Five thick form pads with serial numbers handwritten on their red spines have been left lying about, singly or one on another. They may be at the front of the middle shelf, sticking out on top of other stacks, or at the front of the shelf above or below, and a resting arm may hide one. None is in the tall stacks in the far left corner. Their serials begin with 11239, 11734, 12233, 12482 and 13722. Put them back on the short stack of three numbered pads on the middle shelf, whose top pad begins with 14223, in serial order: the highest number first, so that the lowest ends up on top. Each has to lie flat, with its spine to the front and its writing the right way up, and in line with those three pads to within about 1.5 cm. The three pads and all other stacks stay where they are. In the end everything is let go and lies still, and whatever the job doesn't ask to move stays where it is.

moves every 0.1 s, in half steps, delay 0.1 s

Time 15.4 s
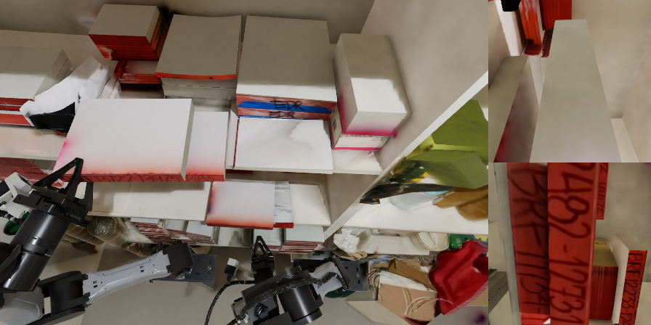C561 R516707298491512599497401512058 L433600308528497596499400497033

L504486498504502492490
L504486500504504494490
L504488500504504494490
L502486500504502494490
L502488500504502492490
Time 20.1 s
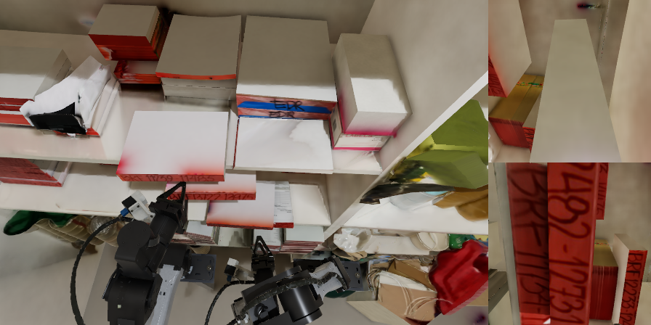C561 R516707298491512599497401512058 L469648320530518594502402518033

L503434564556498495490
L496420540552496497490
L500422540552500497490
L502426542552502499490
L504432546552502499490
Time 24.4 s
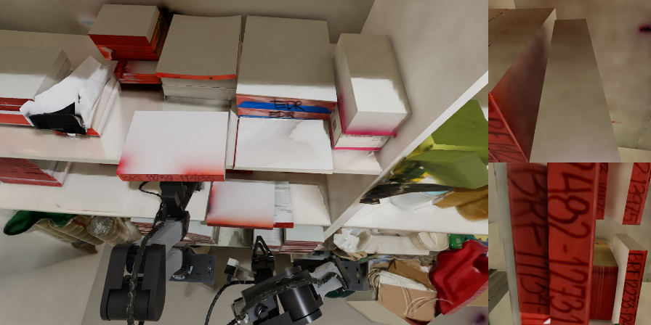C561 R516707298491512599497401512058 L470684360529516594504401516033

L503556486482502503490
L501566482476502505490
L501574478474502505490
L501580476470502506490
L501584476470502506490
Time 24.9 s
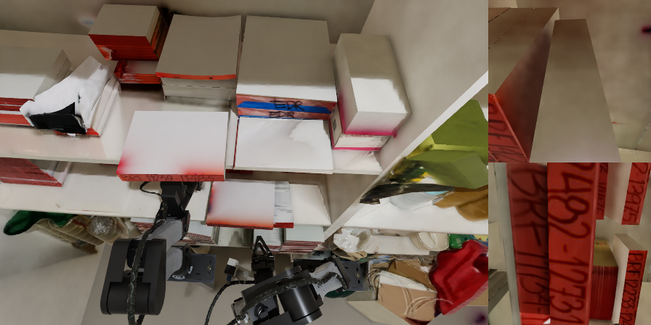C561 R516707298491512599497401512058 L470685360530516594503401516033

L501584476470502506490
L501584476470502506490
L501582474470502508490
L501582474470502508490
L499580474470502508490
L499580474470502508490
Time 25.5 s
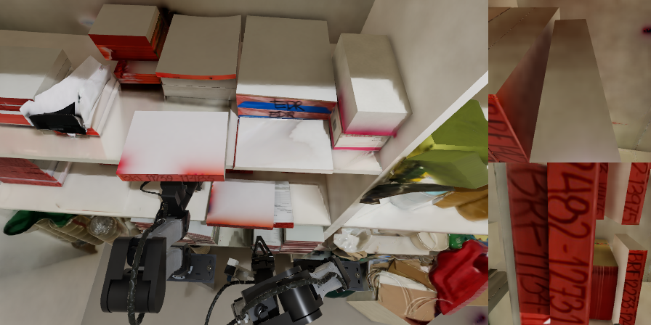C561 R516707298491512599497401512058 L470685361530516594503401516033

L501576478476502507519
L501572482480502505519
L502560492490502503540
L499502512518498497528
L497490512518498495516
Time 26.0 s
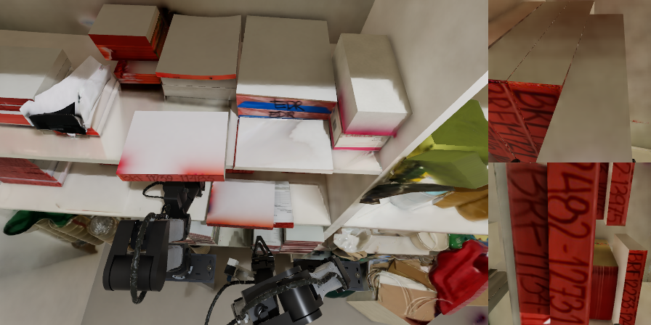C561 R516707298491512599497401512058 L470693359531520593506402520075

L496490504512496495500
L496482500508496496500
L496500498
L496520496490496497500
L496528496486496497500
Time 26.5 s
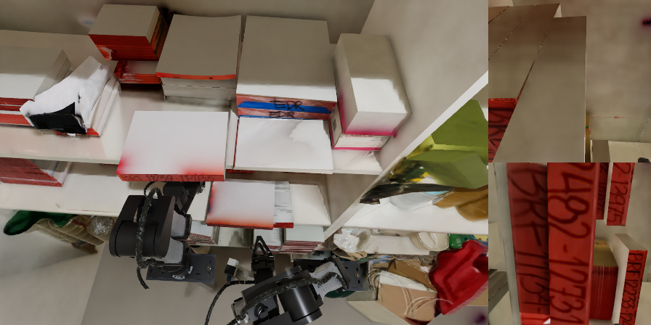C561 R516707298491512599497401512058 L470689361531510594505401509077

L496528494486496497500
L496526496486498497500
L498524496488498497500
L498516498492498496500
L498512500494498498500
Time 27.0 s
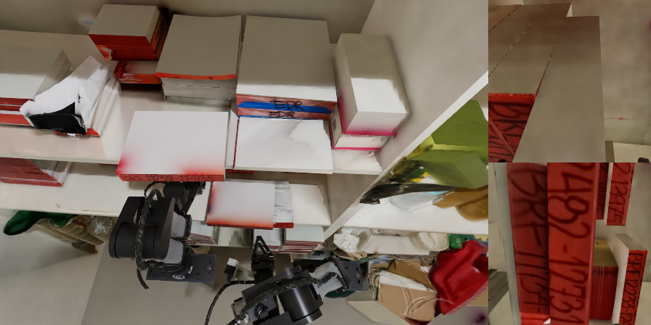C561 R516707298491512599497401512058 L470691360531514594504401513077

L498508500
L500504500
hold
hold
L500496502
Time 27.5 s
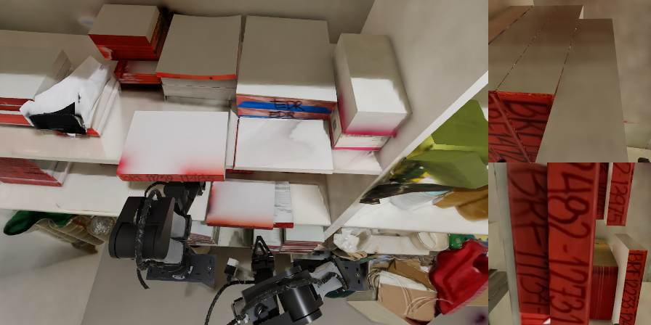C561 R516707298491512599497401512058 L470693360530516594504401516077

L500496502
L500494502
L500496502
L500496502
L500496502
L500496502
L500496502
L500496502
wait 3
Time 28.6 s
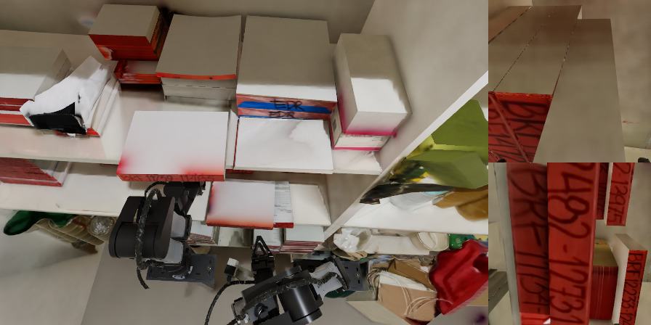C561 R516707298491512599497401512058 L470692360530516594504401515077

hold
L506488496502498506500
L512480491503494510500
L519478479499490514500
L518492471491486519500
L514530459477480521500
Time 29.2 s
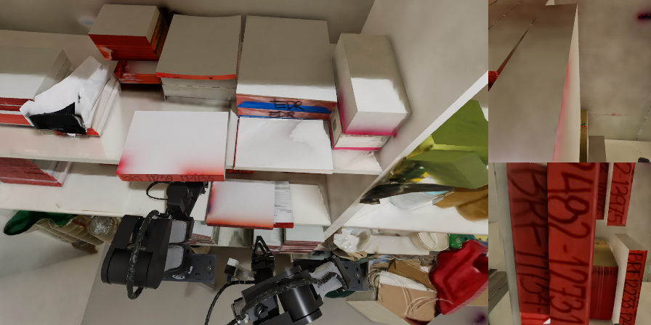C561 R516707298491512599497401512058 L475686357529513595507401511077

L512540453473478525500
L512534459475472527500
L510526465476466529500
L509530477474464533500
L501530484474462535500
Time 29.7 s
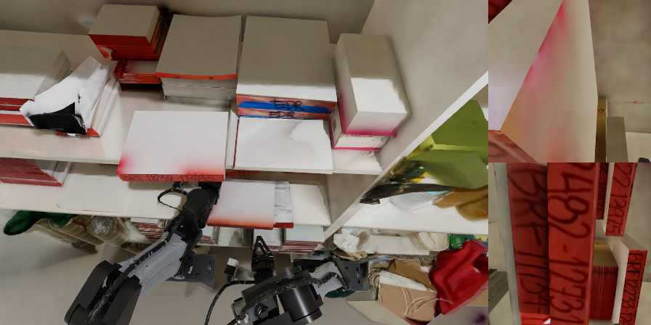C561 R516707298491512599497401512058 L484687349524523594517403520078

L479532489484480573500
L468528494496502610500
L464518496503524638500
L474510497506540654500
L484506497507548662500
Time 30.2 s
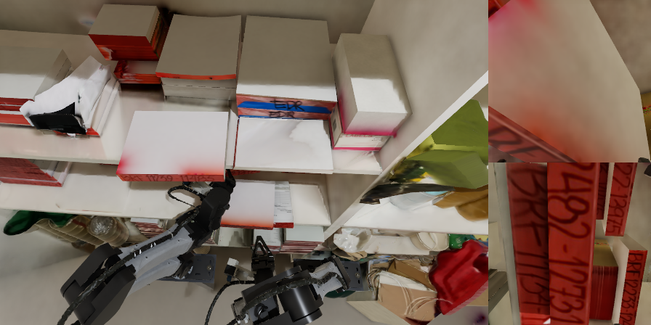C561 R516707298491512599497401512058 L485691348508535593568430520078

L488502499507552666500
L493496510507542630500
L493516514500536610500
L493524520495524584500
L489530527492516569500
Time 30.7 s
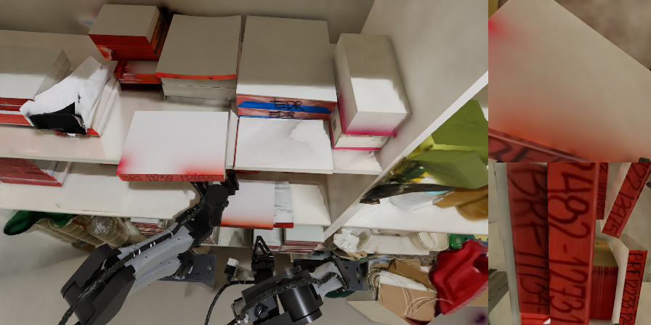C561 R516707298491512599497401512058 L486682352508525596596470499078

L488536531489510557500
L494510540496506530500
L498494546501504514500
L501494548501502510500
L498496542500502506500
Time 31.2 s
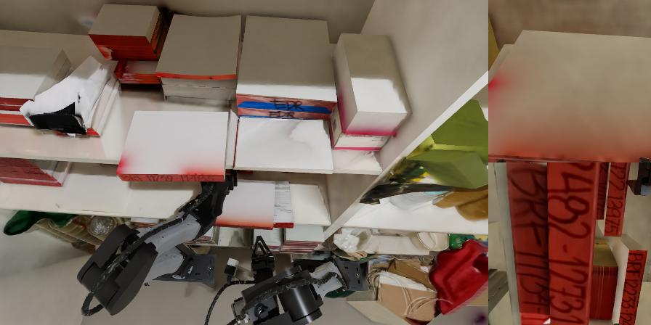C561 R516707298491512599497401512058 L485687359506531595600495495078

L498498538500502506500
L498498532
L498498530
L497506516496500506500
L494512506494500506500
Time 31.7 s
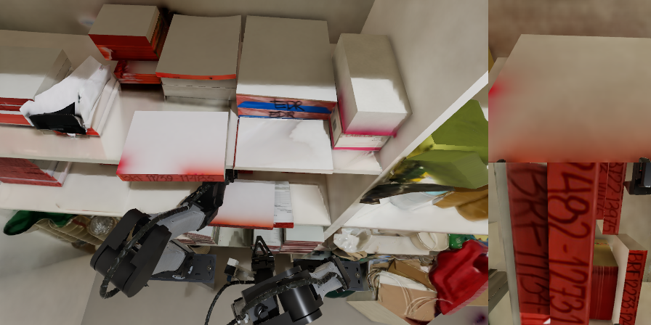C561 R516707298491512599497401512058 L486686365507530595600496494078

L494518496492500506500
L494524494490500507500
L493530490488500509500
L491534488486500509500
L491536486486500509500
L491536486486500509500
L491536488486500509500
L491536486486500509500
L491536486486500509500
L491536488486500509500
L493528490488500507500
L498508496
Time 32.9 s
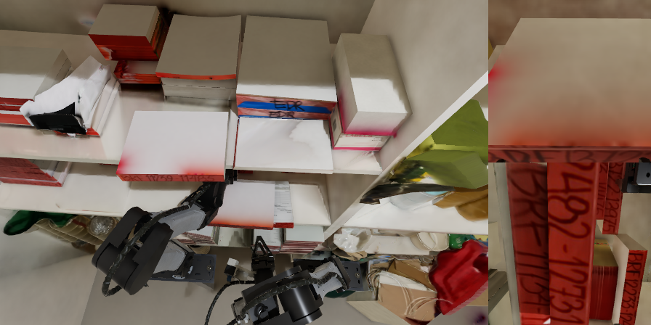C561 R516707298491512599497401512058 L484692363505537593600500494078

L500492502
L502486504506500498500
L502484504506500498500
L502486504506500498500
L502486504506500496500
L502486504506500496500
L502488504
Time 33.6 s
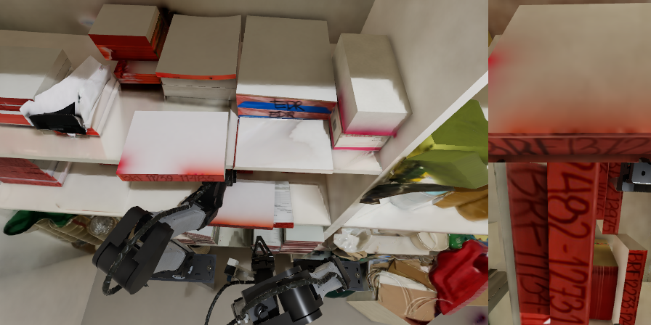C561 R516707298491512599497401512058 L484692363505537593600501494078

L500492502
hold
hold
hold
hold
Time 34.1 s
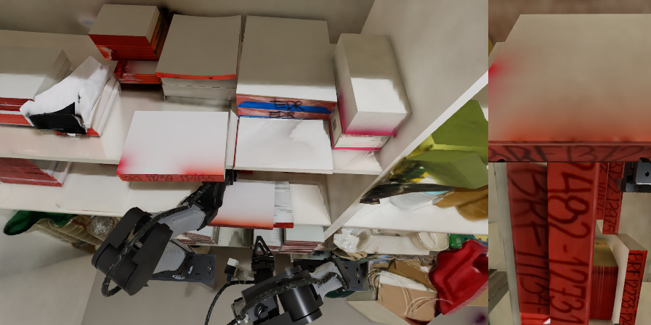C561 R516707298491512599497401512058 L485691364506535593600500494078

hold
R501498520508500500500 L495502472498498500500
R500496540516498499500 L491504444496498500500
R499496548514498499500 L480494429492496502500
R499500548510496497500 L470490429488494505500
R494500534504492500500 L457482436484490507500
R487500525502492502500 L449486439478488509500
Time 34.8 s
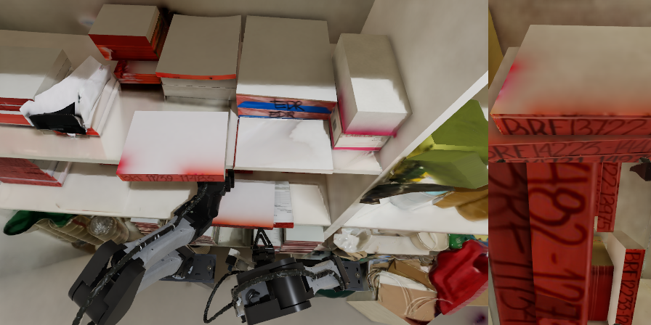C561 R518706305493507600497400507058 L482684355507531595600496494078

R483498517502492504500 L444492435475490511500
R483500515502494504500 L444486433475490511500
R489502511502494502500 L457498448477492511500
R488502509502494502500 L455502444477492511500
R488502507502494502500 L453502438475494513500
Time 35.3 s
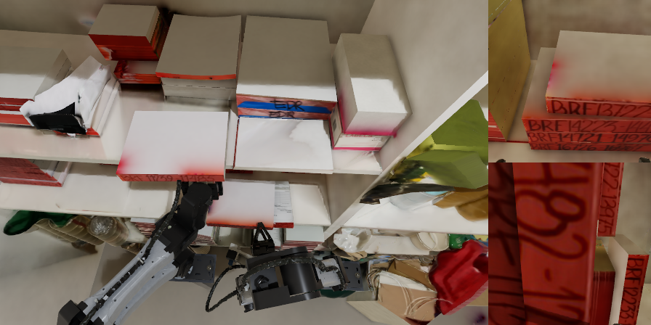C561 R518706309492508599497400508058 L473676344503537593600497498078

R488500507 L455492442480494509500
R488500505 L453480438484494507505
R486500505 L448486433482494509505
R488500503 L446488431482494509500
R490498505 L442482425484494507500
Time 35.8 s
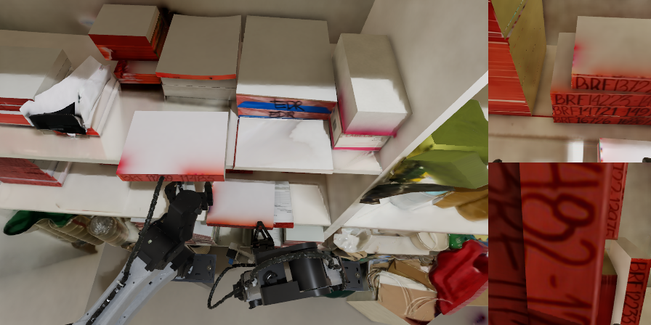C561 R518707310491509599495400508058 L465671333501541591600497500082

R490496503504498506500 L440486423484494507500
R490496503504498506500 L436486419484494507500
R490494501504498506500 L451496439486496509500
R490494501504498506500 L451496439486496509500
R490496501 L446496435486496507500
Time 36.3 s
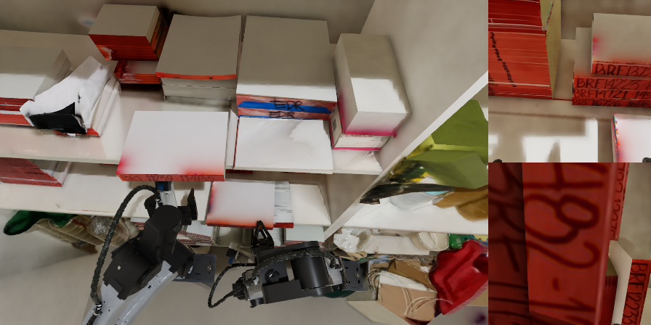C561 R517707310491508599497400508058 L457666321500545589600499501082

R494498502 L440482425488496505500
L434474423492496504500
L430476424492492506500
L443490441492492506500
L449486451492494506500
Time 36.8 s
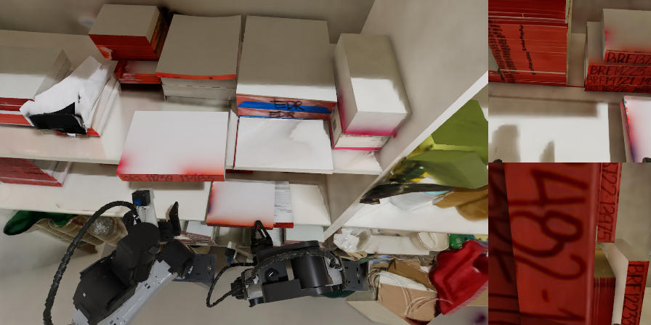C561 R516706310490507599499400507058 L448660310501545589600497501083

R502504500 L454482458494494506500
R502502500 L462480468496496506500
R504502500 L467478476498496506500
R504502500 L471480482496496508500
L475482485496496508500
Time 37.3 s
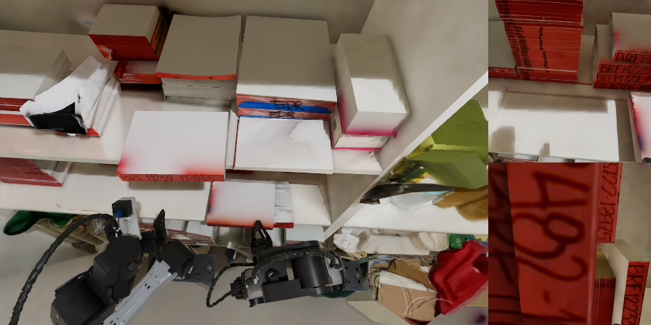C561 R516707310490507599498400507058 L442654303500544590600497502083

L477482489496496508500
L479486491496496508500
L479484491496498506500
L480484493496498506500
L482486493496498506500
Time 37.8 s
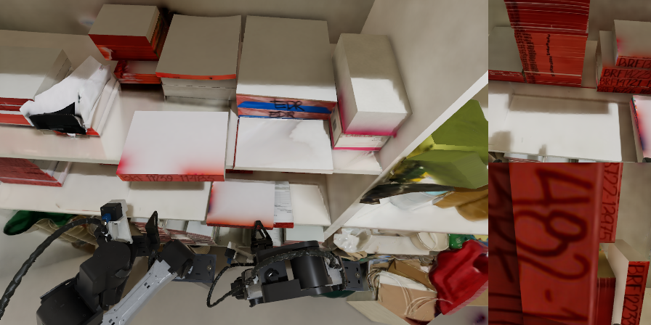C561 R516707310490507599498400506058 L439650301500542591600497502083

L484490495496496506500
L486488495498496506500
L486488495498496506500
L488490497498498506500
L490494499496498506500
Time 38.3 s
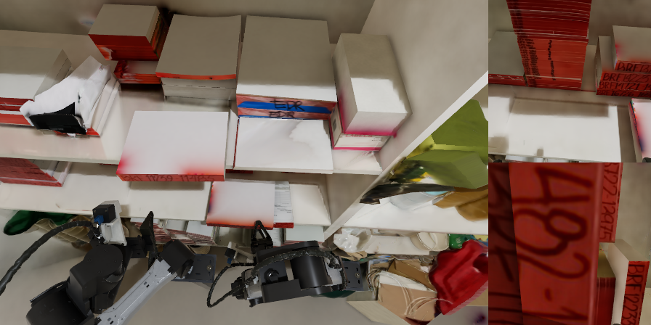C561 R516707310490507599498400506058 L438648300500540592600496502083

L492500500494498508500
L492500500494498508500
L492500500494498508500
L492500500494498508500
L494500500496498506500
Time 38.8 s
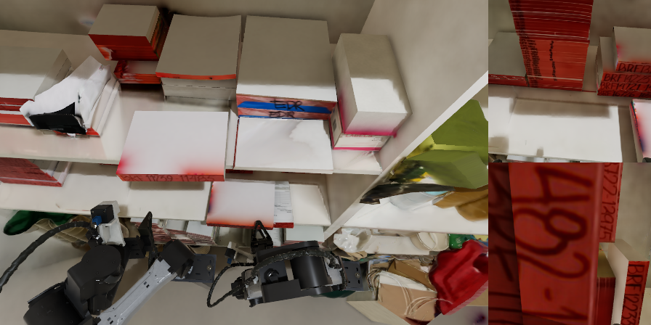C561 R516707310490507599498400506058 L438647300499541591600497502083

L496502500
L496500498
hold
hold
hold
